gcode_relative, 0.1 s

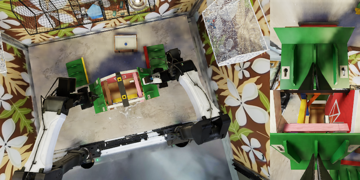R 329 -167 149, -3 70 -72, 100 5 0, 5. L 313 125 151, 2 -50 -87, 100 5 -1, 5. Camera 248 -70 867, 8 -2 -100, -21 -98 0

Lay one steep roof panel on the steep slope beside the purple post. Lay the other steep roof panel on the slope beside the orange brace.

T1 G91 G1 X0.2 Y0.7 Z-0.2 A0.0 B0.0 C0.0 S0.0
T2 G91 G1 X0.0 Y-0.9 Z-0.4 A0.0 B0.0 C0.0 S0.0
